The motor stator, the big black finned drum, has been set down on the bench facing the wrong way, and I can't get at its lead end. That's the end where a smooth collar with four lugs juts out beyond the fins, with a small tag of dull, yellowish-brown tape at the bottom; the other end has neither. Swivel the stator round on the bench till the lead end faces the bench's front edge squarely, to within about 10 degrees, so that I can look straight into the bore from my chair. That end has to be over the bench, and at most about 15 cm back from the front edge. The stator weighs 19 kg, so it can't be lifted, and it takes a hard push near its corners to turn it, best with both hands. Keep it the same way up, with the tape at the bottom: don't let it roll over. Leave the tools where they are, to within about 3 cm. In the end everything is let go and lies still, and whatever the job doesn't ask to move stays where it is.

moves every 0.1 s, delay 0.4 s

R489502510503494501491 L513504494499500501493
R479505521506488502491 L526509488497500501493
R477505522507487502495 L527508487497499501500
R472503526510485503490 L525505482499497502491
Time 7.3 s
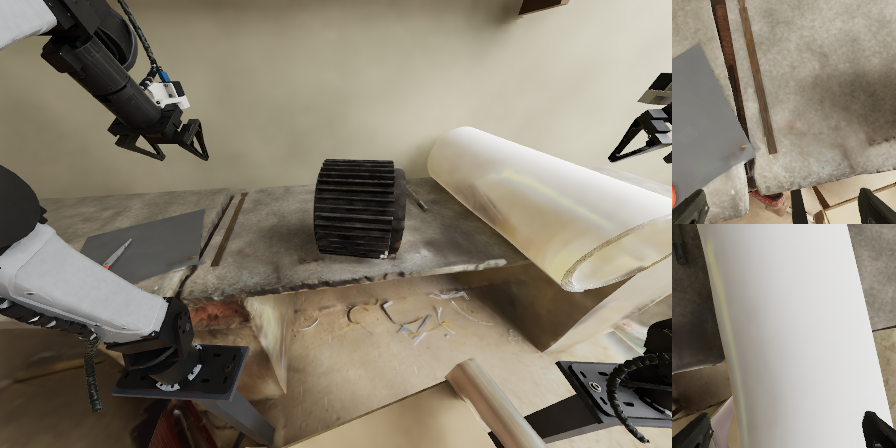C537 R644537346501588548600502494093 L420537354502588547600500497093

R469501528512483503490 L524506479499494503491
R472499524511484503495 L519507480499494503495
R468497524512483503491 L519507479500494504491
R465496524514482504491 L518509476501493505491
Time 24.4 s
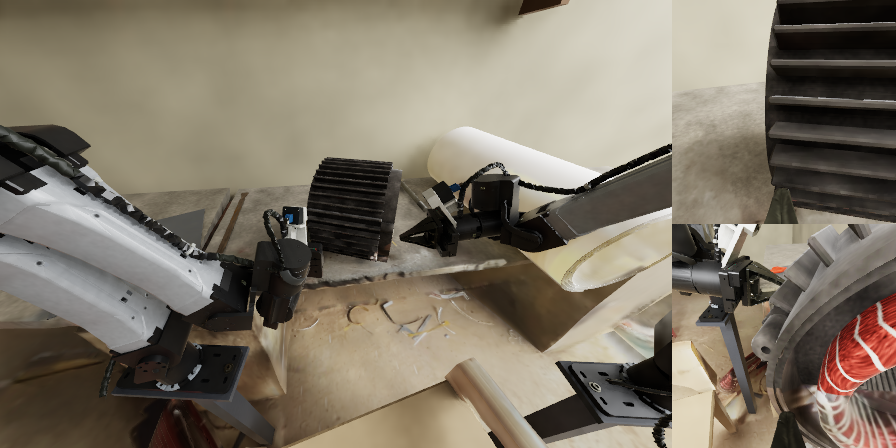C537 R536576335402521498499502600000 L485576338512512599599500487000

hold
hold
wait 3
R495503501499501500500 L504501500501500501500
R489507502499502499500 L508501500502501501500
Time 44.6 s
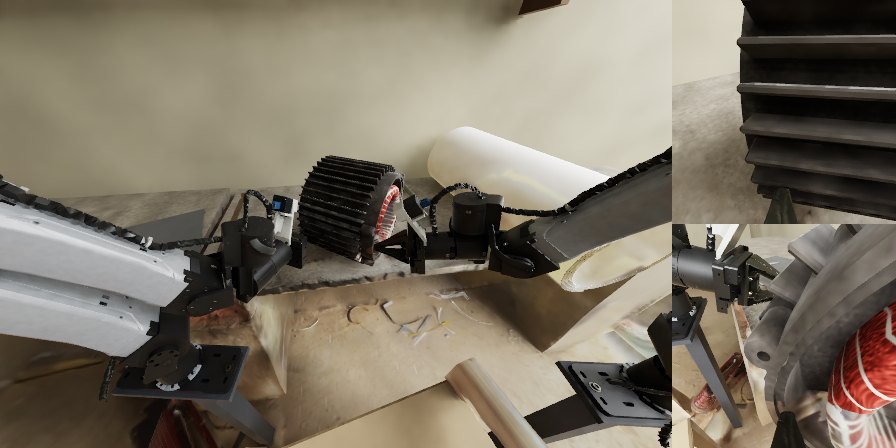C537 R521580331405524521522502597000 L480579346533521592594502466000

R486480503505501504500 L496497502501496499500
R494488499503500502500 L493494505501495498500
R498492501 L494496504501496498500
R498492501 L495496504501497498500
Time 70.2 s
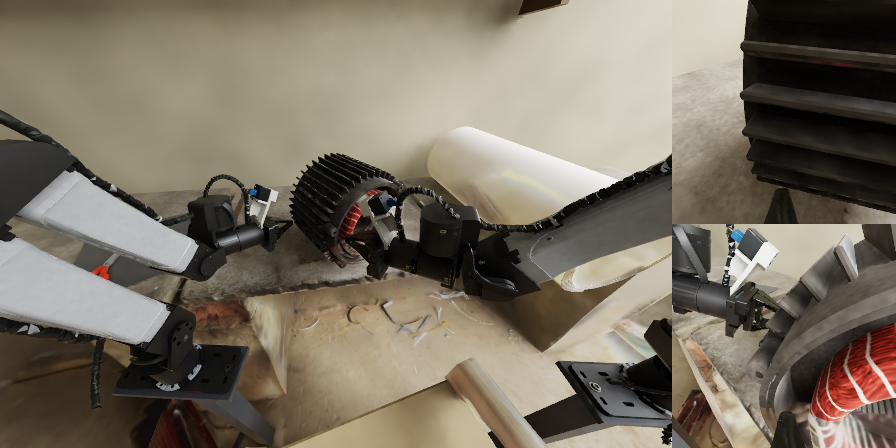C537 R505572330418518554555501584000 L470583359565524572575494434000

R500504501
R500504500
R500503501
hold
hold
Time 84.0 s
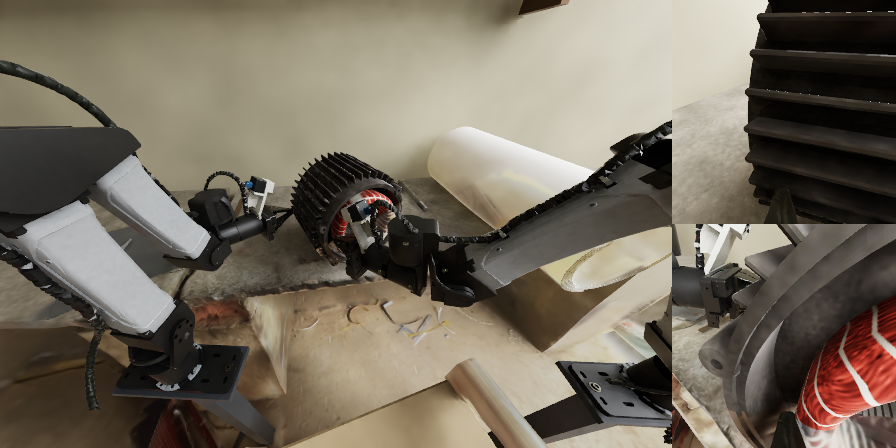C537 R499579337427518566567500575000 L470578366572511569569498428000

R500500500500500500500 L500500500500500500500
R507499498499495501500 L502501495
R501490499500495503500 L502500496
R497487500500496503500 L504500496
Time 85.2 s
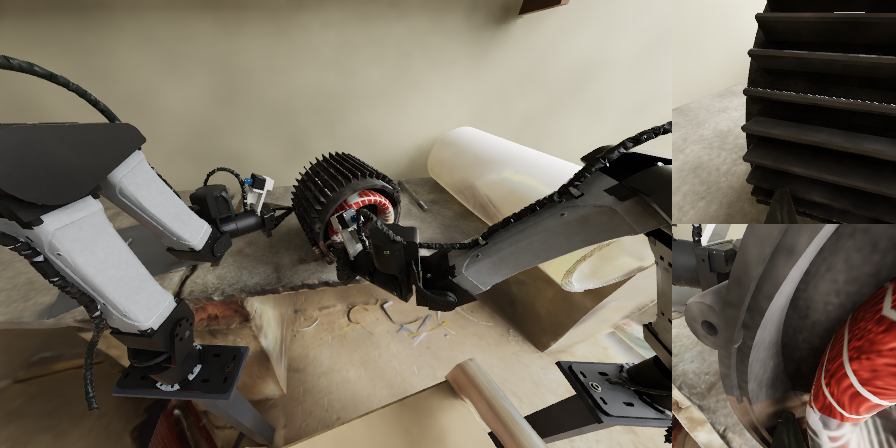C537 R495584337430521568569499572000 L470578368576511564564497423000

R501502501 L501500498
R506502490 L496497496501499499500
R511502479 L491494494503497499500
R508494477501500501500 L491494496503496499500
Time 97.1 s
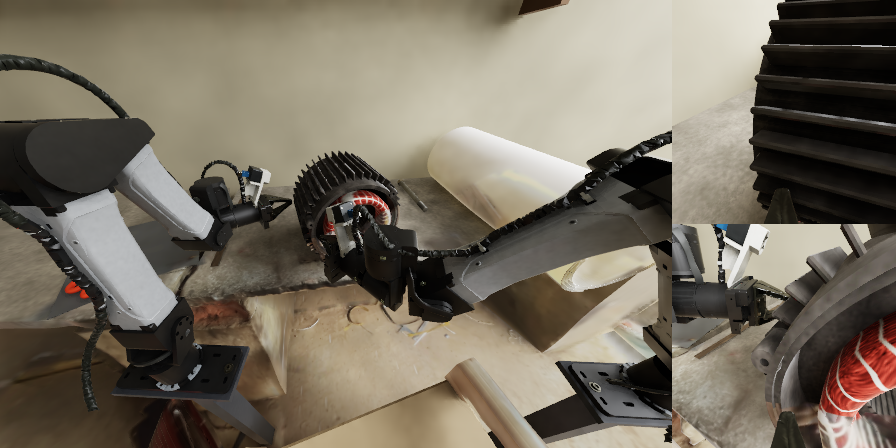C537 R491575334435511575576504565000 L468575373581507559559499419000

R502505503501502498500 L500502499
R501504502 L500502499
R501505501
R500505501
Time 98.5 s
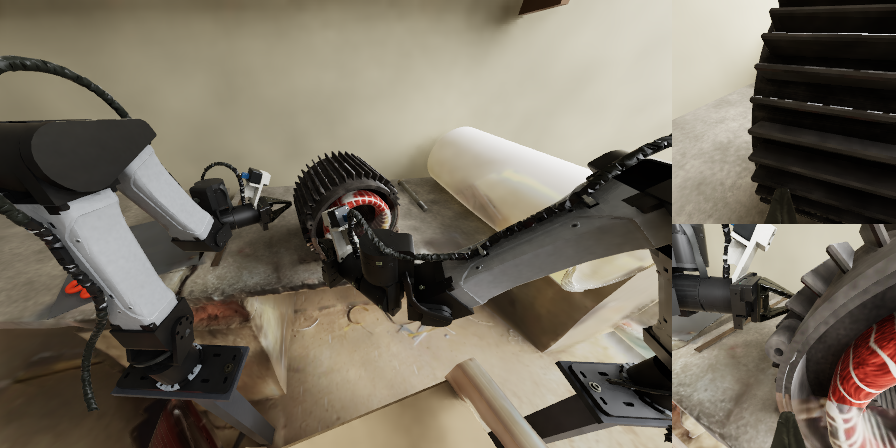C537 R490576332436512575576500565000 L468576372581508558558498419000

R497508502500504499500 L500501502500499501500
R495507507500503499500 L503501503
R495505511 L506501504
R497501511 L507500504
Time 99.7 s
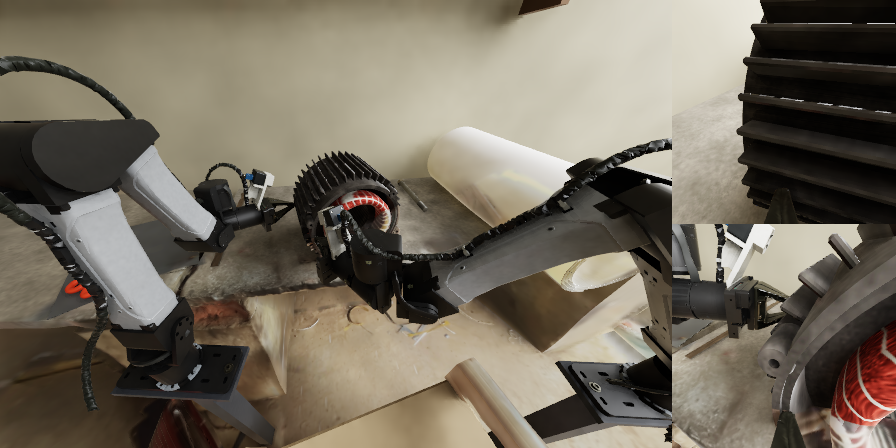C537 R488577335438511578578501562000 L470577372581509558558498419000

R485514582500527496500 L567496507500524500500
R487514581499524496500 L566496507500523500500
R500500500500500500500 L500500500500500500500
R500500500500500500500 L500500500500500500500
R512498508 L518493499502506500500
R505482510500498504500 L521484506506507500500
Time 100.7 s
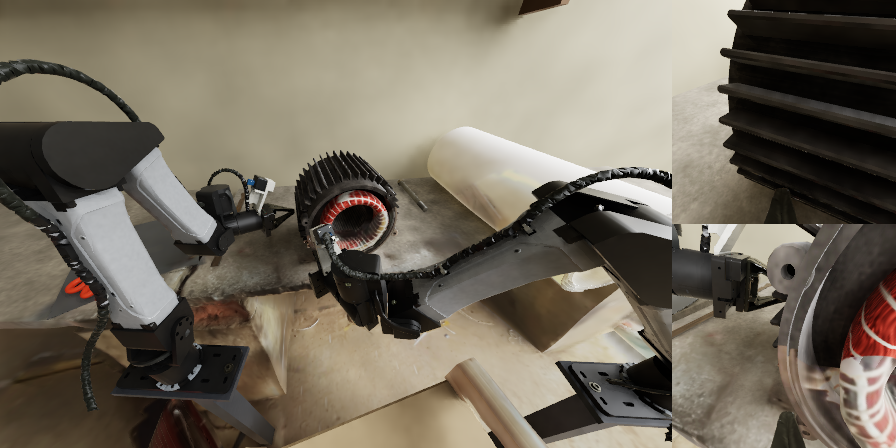C537 R487587336446515583583495555000 L470581371581513557558493419000

R501483499 L502494505
R501489500 L502494504
R501498500 L502494504
R501504501 L502495503
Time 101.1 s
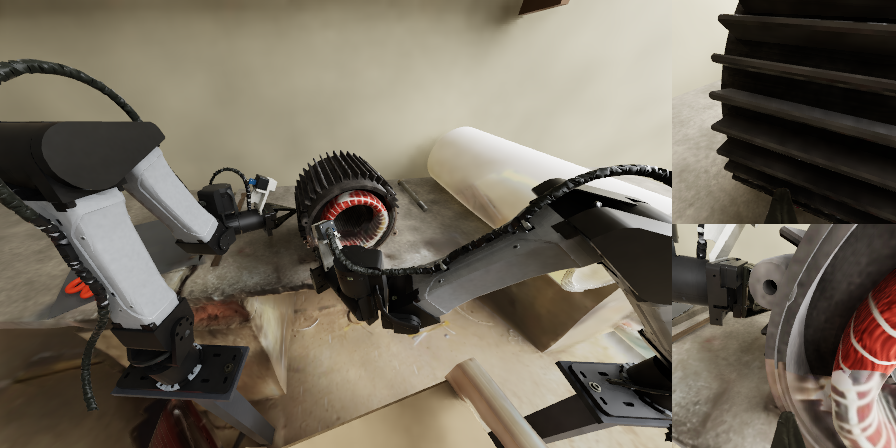C537 R487585337445514582583497556000 L470581371582513556557493418000

R501505501 L502495503
R501504501 L501495503
R501504501 L501495503
R501503501 L501495503
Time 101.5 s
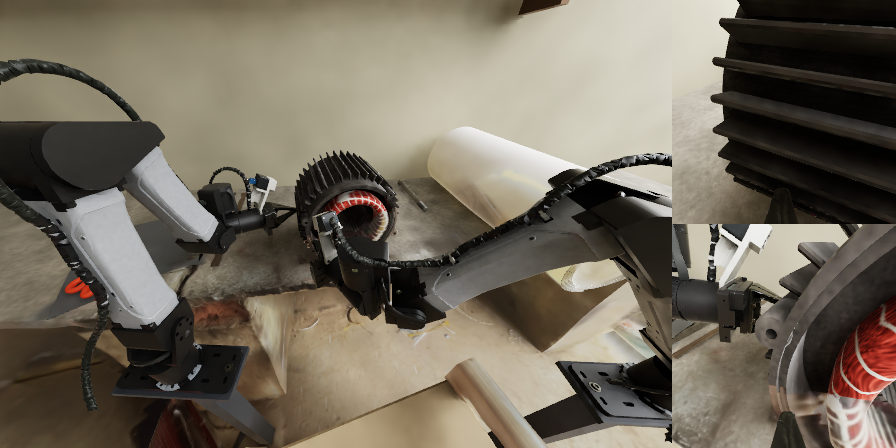C537 R487580336444512582582499557000 L470581371582513556557494418000

R500503501 L501496503
R500503501 L501496502
R500503501 L501496502
R500503500 L501496502
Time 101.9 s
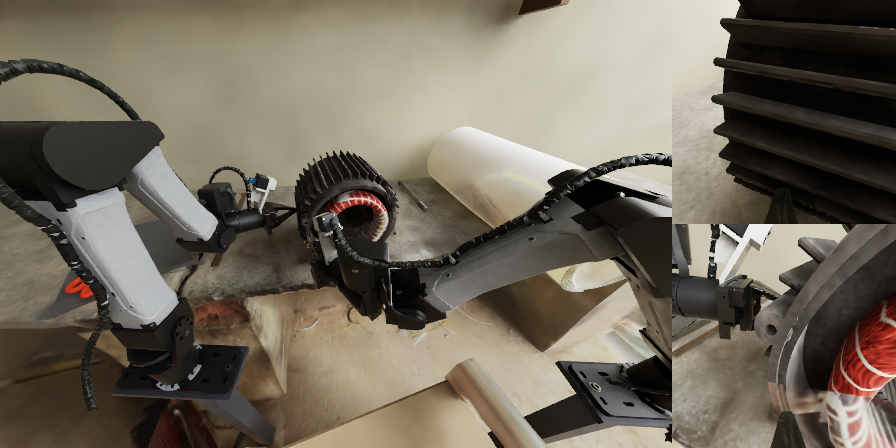C537 R487581336444512582582499557000 L470581371582513556557493418000

R500502500 L501496502
R500494499500500500500 L499491507504501499500
R500486497500500502500 L496486512506503499500
R500478496500499503500 L493480517508505499500
R501469494500499505500 L492478515509506499500
R500470494500499505500 L495488505505506499500
R500477495500499505500 L497500497500504499500
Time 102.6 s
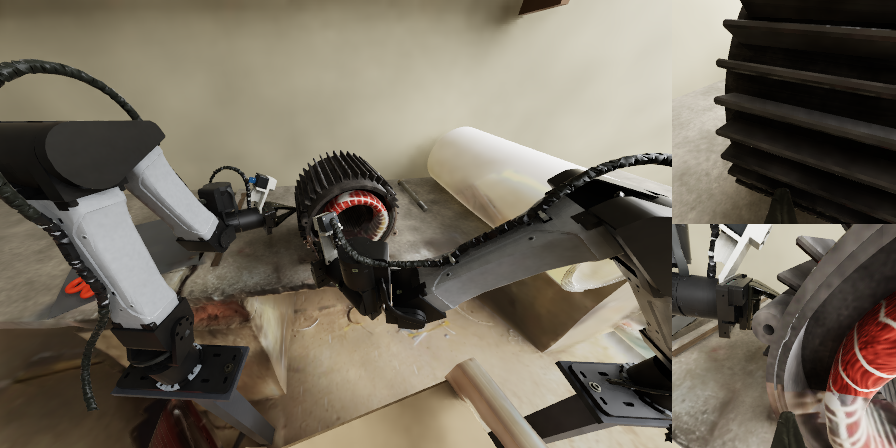C537 R487581336444512582582498557000 L470580372582512555556494417000

R500488497 L499508492497503500500
R500495497 L498509493497502500500
R499495497 L497508494497501500500
R499495497 L497508494496501500500
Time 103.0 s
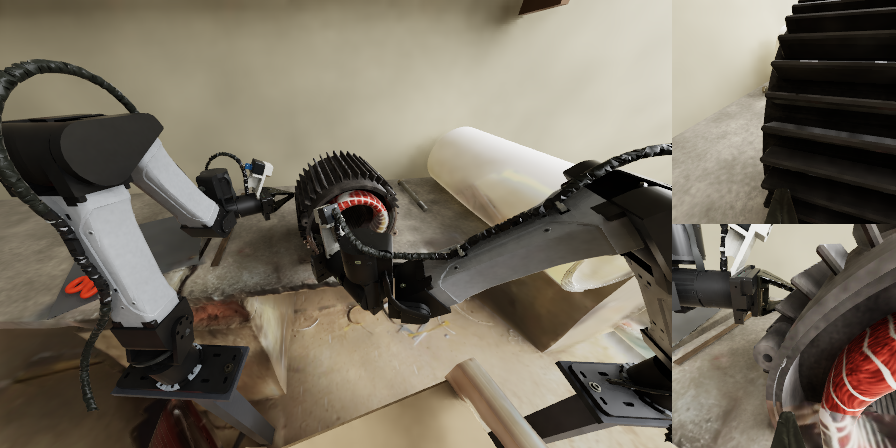C537 R487575336443511582582500557000 L469572379585506553553502415000

R500495497 L497508495497500500500
R500495497 L497508496497500500500
R500495497 L499507496497500500500
R499496498 L499504498
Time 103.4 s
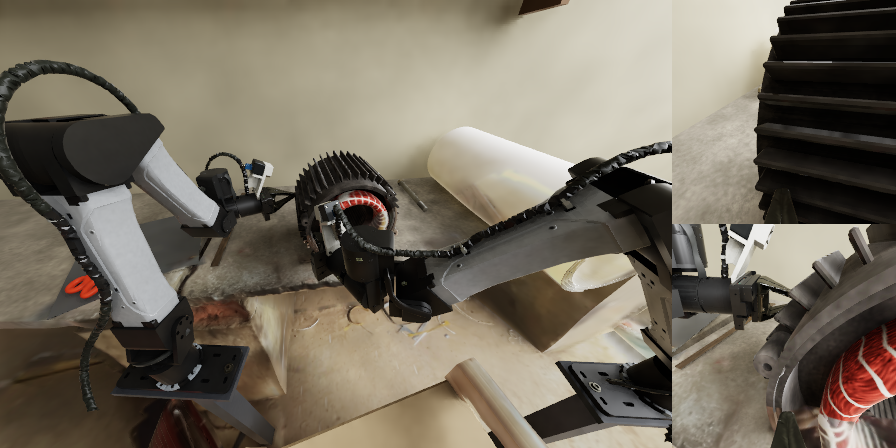C537 R487574336443510582582501557000 L469572378586506551551503414000

R499498498 L500503499
R499500498 L500502499
hold
hold
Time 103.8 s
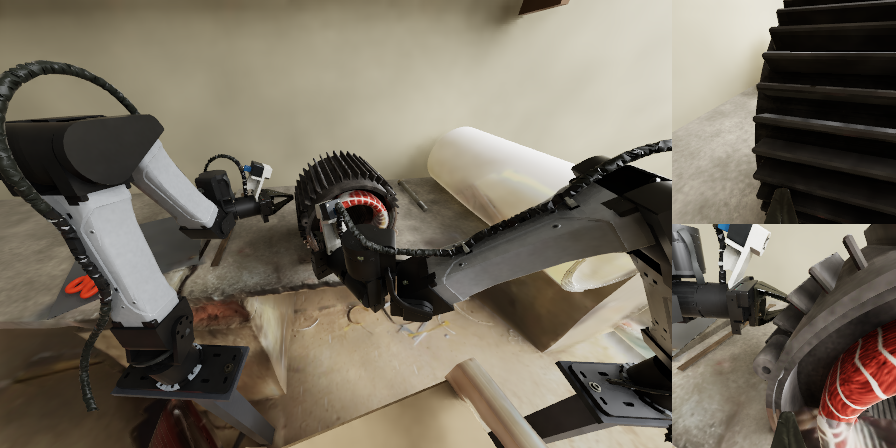C537 R488573336443510582582502557000 L469574377586506550550501414000

hold
hold
hold
R498512498500502497500 L496504499499498500500
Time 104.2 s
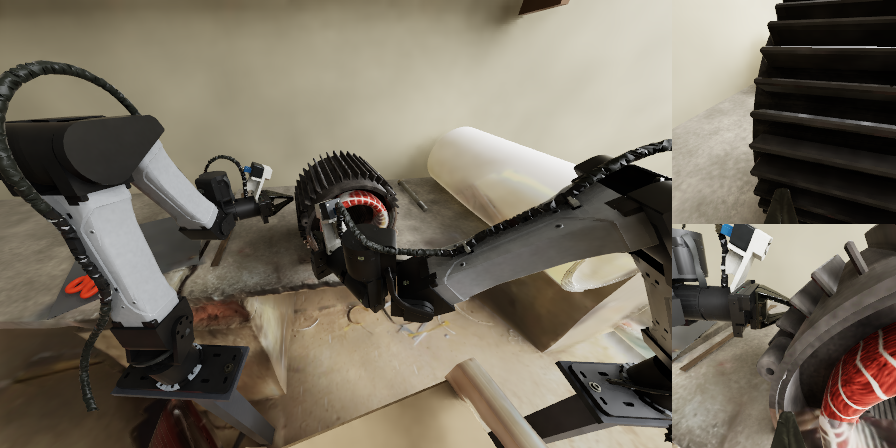C537 R487573336443510581582502557000 L469574377586507550550500414000

R496523495500503494500 L492508497497497500500
R496522495500503494500 L493507497497498500500
R497521498500503495500 L496502499
R498519503500503496500 L499498501
R499518506500503497500 L500498501
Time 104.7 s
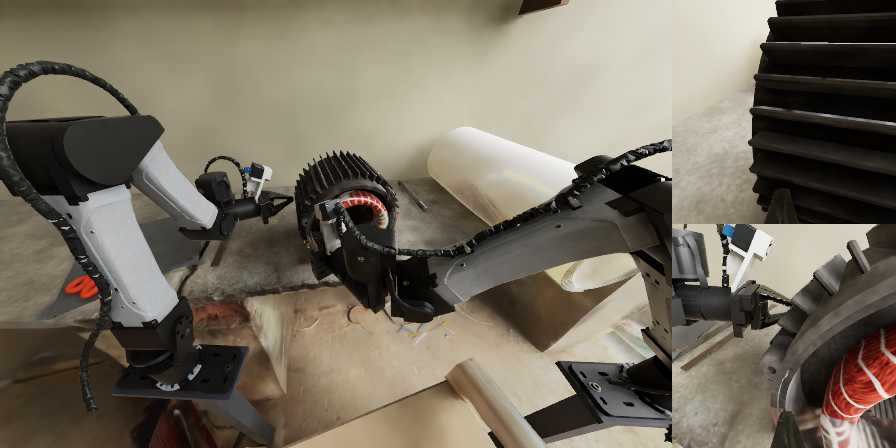C537 R487573335443510581582502557000 L468575376586508551551499414000

R499518506500503497500 L500498500
R499518506500503497500 L500497501
R500515505500503497500 L500497501
R500508503 L500497501
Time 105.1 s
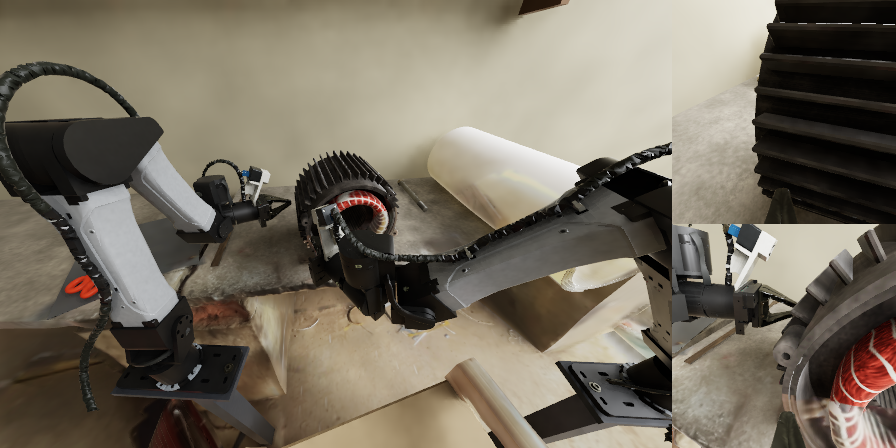C537 R487574333443511581582500558000 L467577376585509552552497415000

R500500502 L500497500
R500496502 L500497500
R500498501 L500498501
L500498501
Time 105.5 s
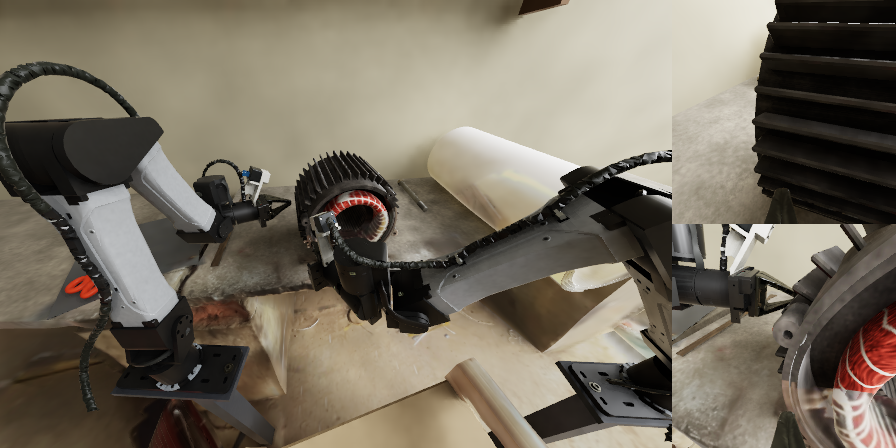C537 R486579333444513582583498556000 L467577376585509552552496415000

L500498500
R499499500501499501500 L502496501
R499499502 L504495501502500500500
R497499507 L506495502
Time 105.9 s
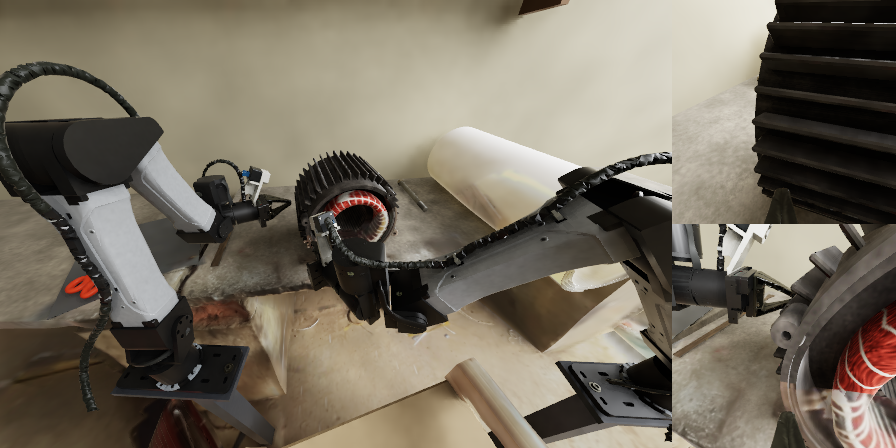C537 R486579334445513583583498555000 L467577376585509552552496415000

R496499512 L509495503
R496499513 L509495504
R496500511 L509495504
R498501509 L509496504
R498502508 L510496503502500500500
R501504512500499499500 L514496502502502500500
R503506517500501499500 L517496501502503500500
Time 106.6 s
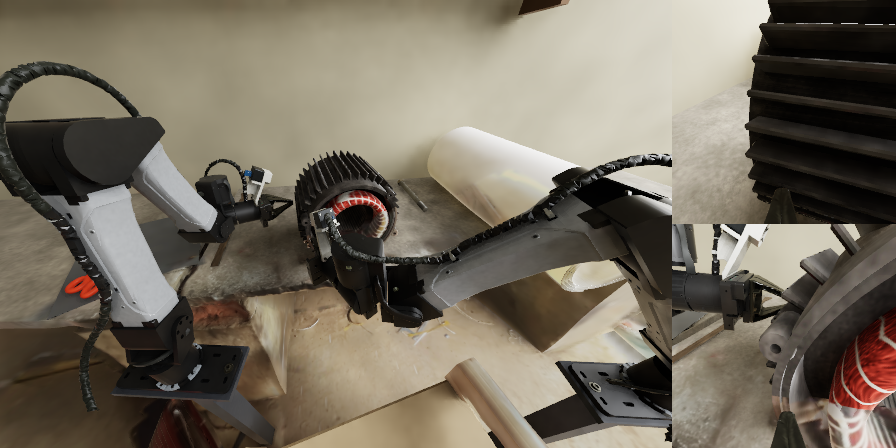C537 R486578337446512583584499554000 L468577376586509551551497414000

R506507522 L522496500502505500500
R508508526500503498500 L526496499502506500500
R496509552500513498500 L553497497501516500500
R484510577501524498500 L579499496500527500500
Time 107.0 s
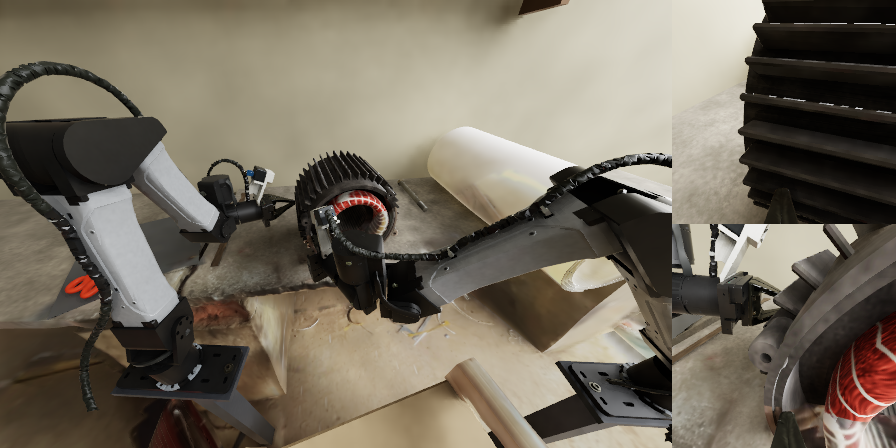C537 R486578338446512583584499554000 L469577376586509551551497414000

R485509576500521499500 L578499497500526500500
R500500500500500500500 L500500500500500500500
R500500500500500500500 L500500500500500500500
R517499495499497499500 L500501486
R508483497500497504500 L501502486
R499468499501498508500 L502498494
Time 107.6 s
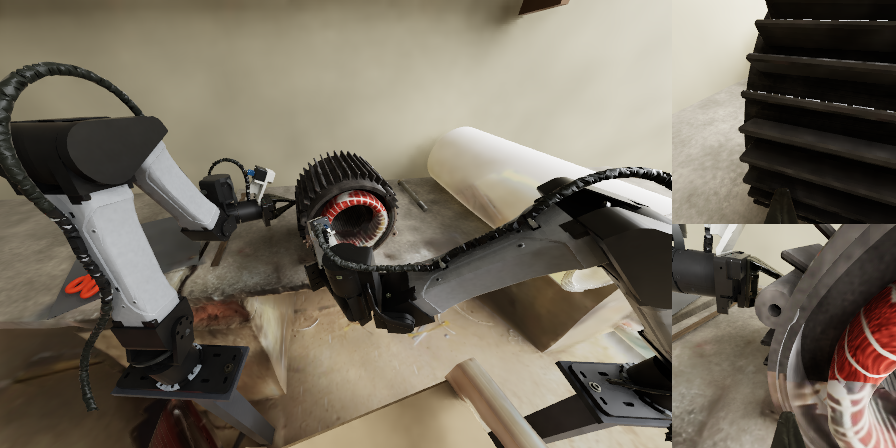C537 R484583338453514587587494549000 L470577378586510550550497414000

R499468499501498508500 L502498497
R500474499501498506500 L502499497
R500478499501498506500 L502498497
R500481500501498505500 L502498497
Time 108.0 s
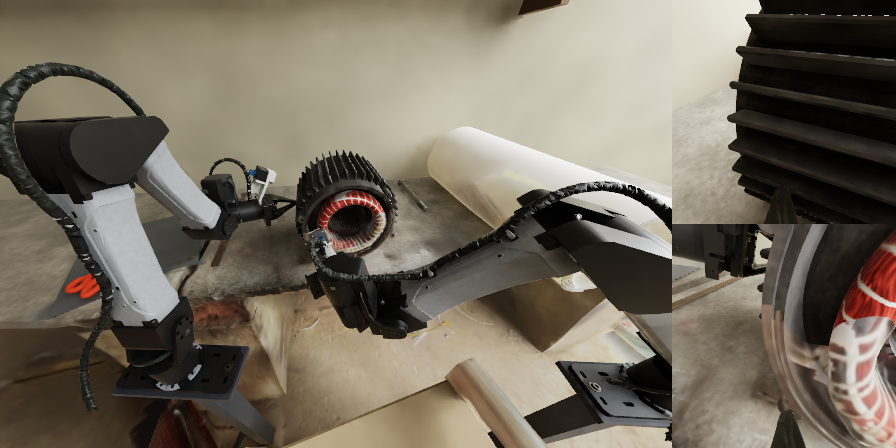C537 R487591338455518587587488548000 L470578377587510549550495413000

R500488500500499503500 L502498498
R500497500
R501504501
R501506501
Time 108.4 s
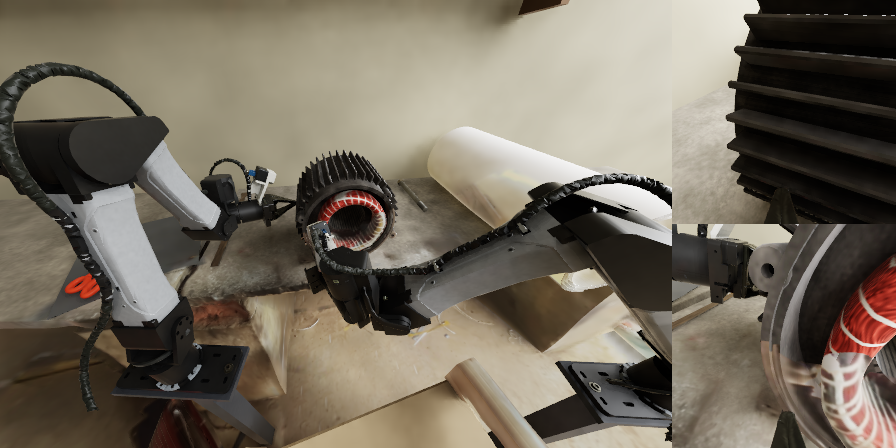C537 R486585337453515587587493549000 L470578376587510549550496413000

R501506501
R501505500
R501504500
R500504500
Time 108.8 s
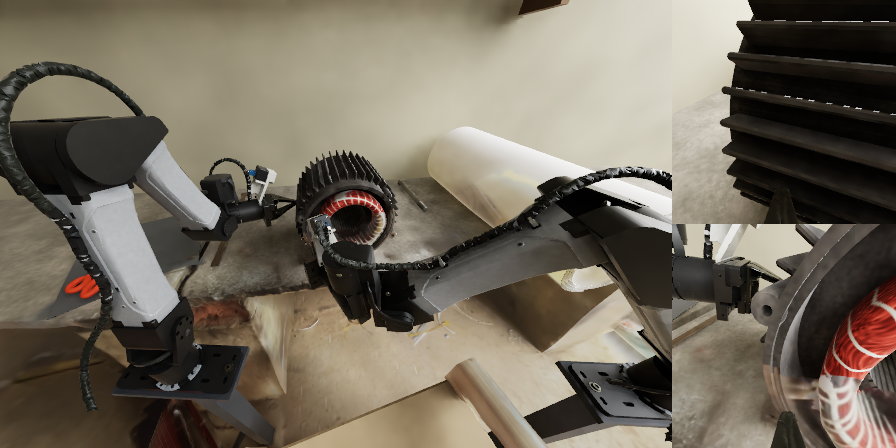C537 R486582337452514586587495549000 L471577376587510549549497413000

R500504500
R500503500
R500502500
hold
hold
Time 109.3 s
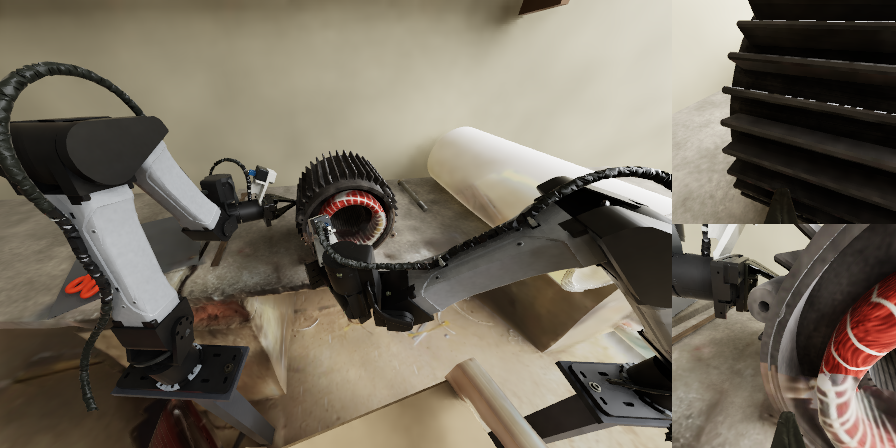C537 R486583338452514586587494549000 L471577376587510549549497413000

hold
R504498486 L489499497
R509495473 L477497493
R517487466500500500530 L472491490500501500530
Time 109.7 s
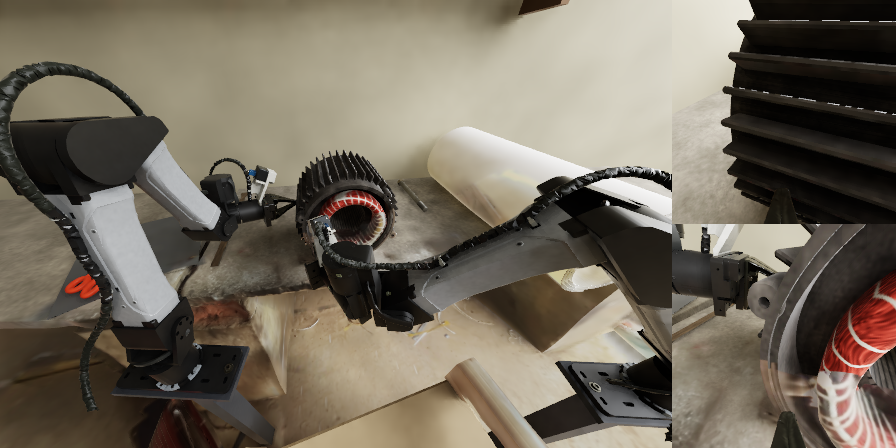C537 R486583338452515586587494549000 L471577376587510549550497413000

R520472461501500503530 L472488489500502500530
R520463467501501505520 L480489488499503500520
R526460478501503505533 L484489488498504500533
R532464485501504504532 L486488489497504500532
R535470488501504501517 L486485490497504500517
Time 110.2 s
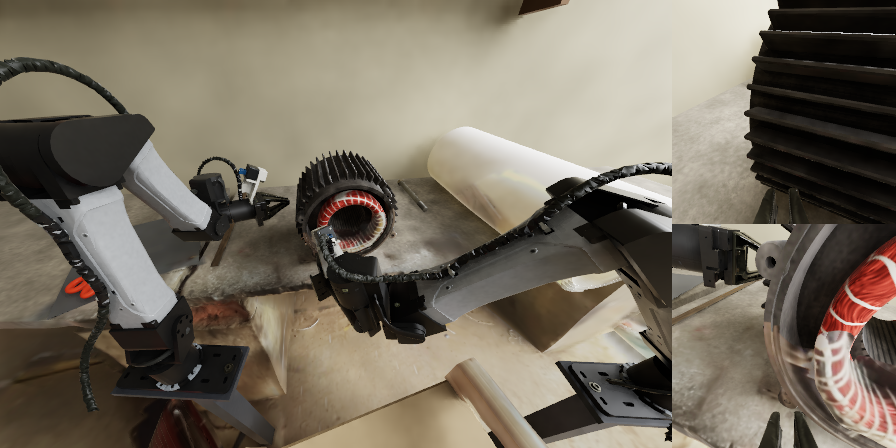C537 R490586331451518586586491551020 L464575375585509551552497415019

R527477490501503501500 L490487493498504500500
R523480493501502501532 L493487496499503500532
R522485495500502500531 L495489497498503500532
R522488497500502500516 L495488498499502500516
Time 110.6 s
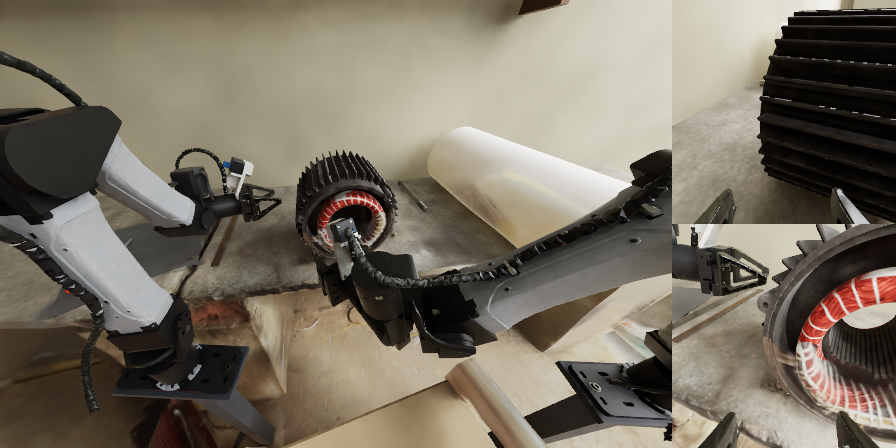C537 R498575324450515585586493551061 L459570372585509551552497414061

R519487497 L495487499
R516488498 L496488500
R514491498 L496490500
R513492498 L496491500
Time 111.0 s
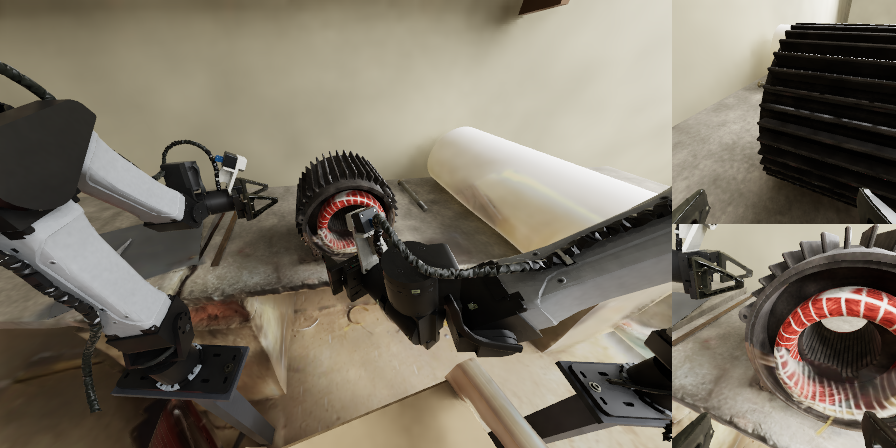C537 R505569322451515586586493550092 L457566371586510550551496414092

R512492498 L496490500
R512492499 L496490500
R511491499 L496489501
R509493499 L496491501
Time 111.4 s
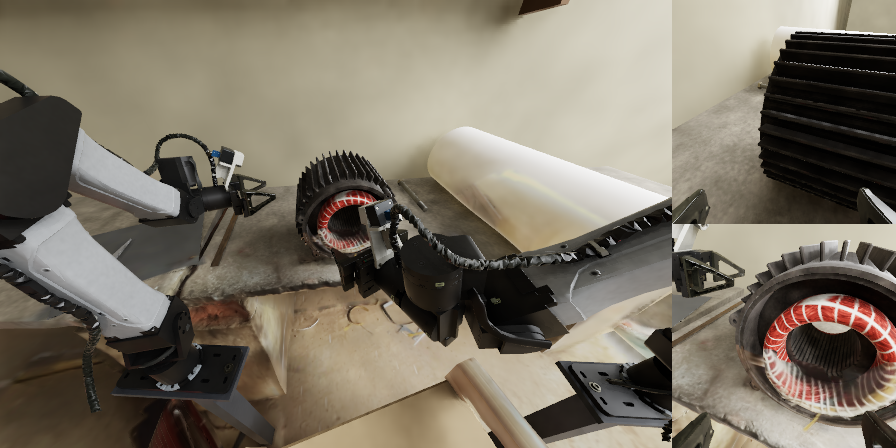C537 R509566322451515586586494550092 L456564370586510550551496414092

R507495499 L497492500
R505496499 L498494500
R504497499 L498494500
R504497500 L498494501
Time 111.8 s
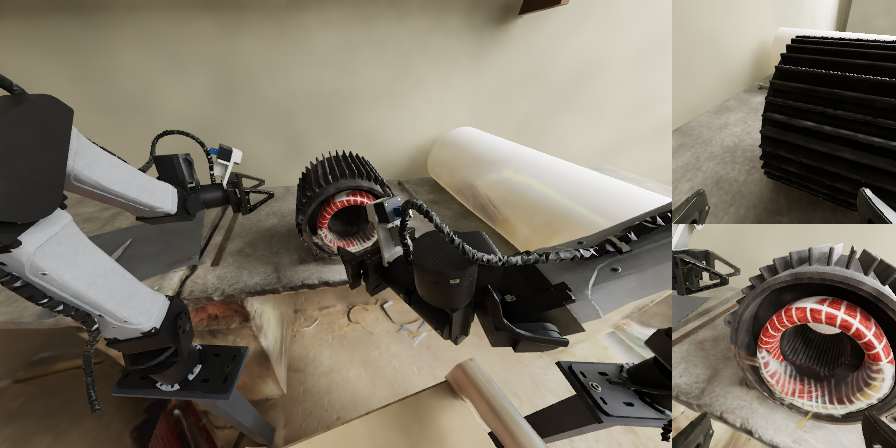C537 R512565322451515586586494550092 L455562370586510550551495414092

R504496500 L498494501
R504497499 L498495501
R503497499 L499497500
hold
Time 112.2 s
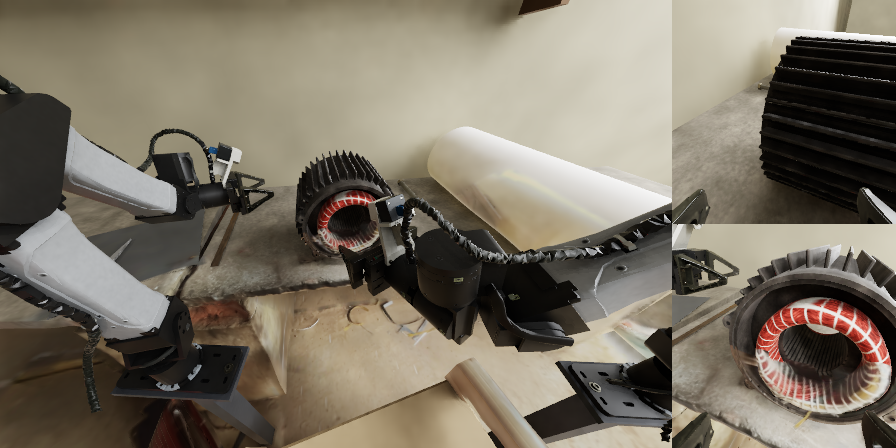C537 R512564322451515586586494550092 L455562370586510550551495414092

hold
hold
hold
hold
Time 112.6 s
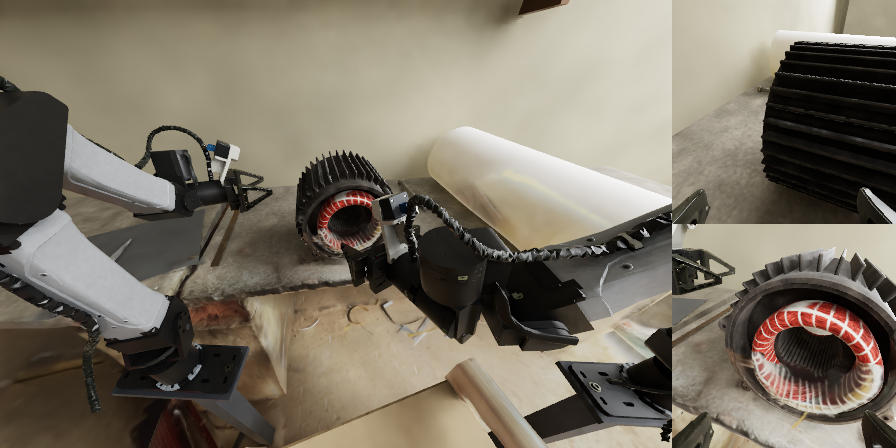C537 R513563322453514587587494549093 L455560370587509549550497413092

hold
hold
hold
hold
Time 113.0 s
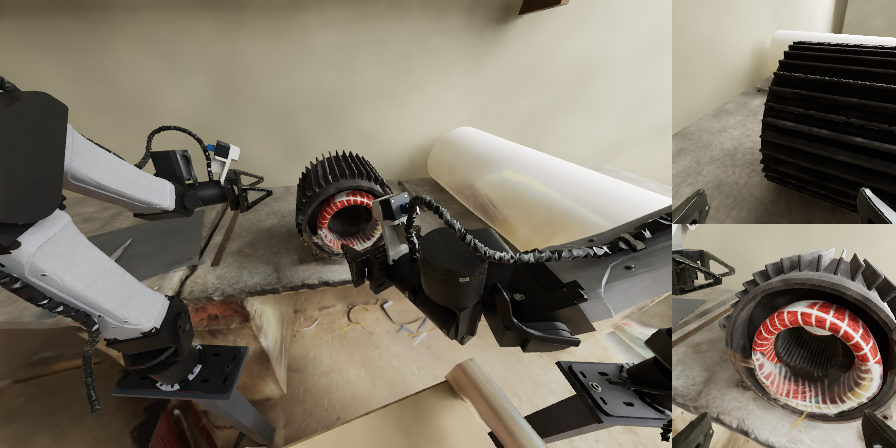C537 R514563322453514587587494549093 L455560370587509549549496413092

hold
hold
hold
hold
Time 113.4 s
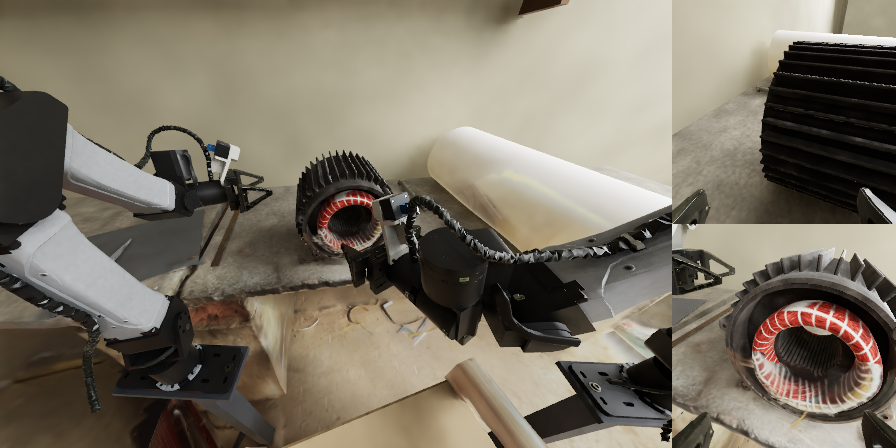C537 R514563322453514587587494549093 L455560370587509549549496413092

hold
hold
hold
hold
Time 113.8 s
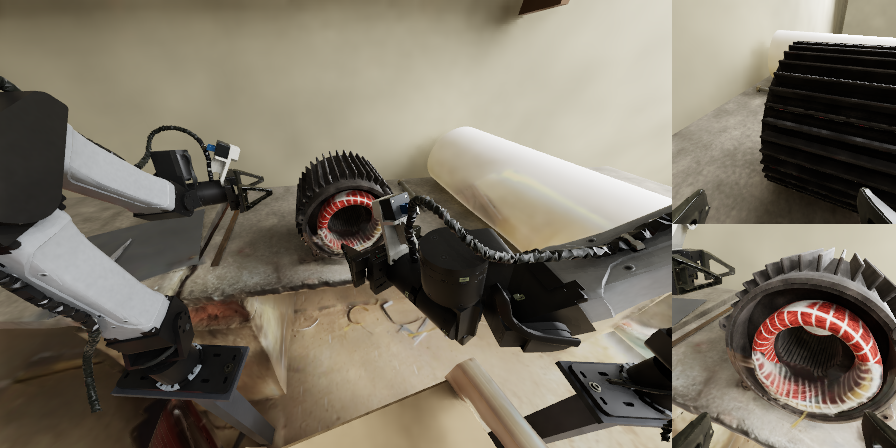C537 R514563322453514587587494549093 L455560370587509549549496413092

done
